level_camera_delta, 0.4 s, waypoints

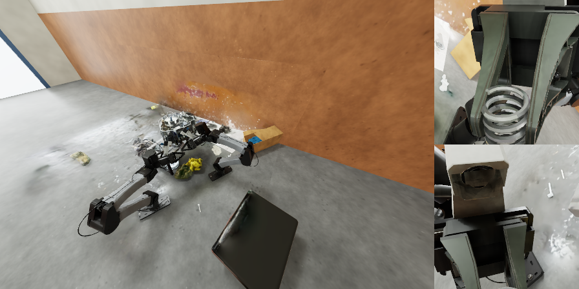R -221 598 575, -86 29 -43, -12 69 72, 23. L -221 618 552, 86 3 50, 37 -71 -60, 25. Camera 903, 0 69 72, 100 0 0

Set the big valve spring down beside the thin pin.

R500499499500500500536 L500501501500499500475
